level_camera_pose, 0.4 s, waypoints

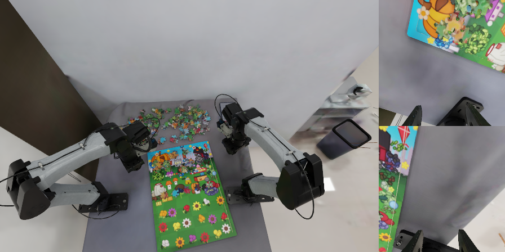R 183 776 346, 0 100 0, 84 0 55, 42. L -229 764 279, 1 100 1, 57 0 -82, 51. Camera 876, -1 86 51, 100 1 0
R546694336500600500584500555042 L443691320501600501557500418051

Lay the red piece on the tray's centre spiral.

R546694336500600500584500555043 L442691319501600501556500417052
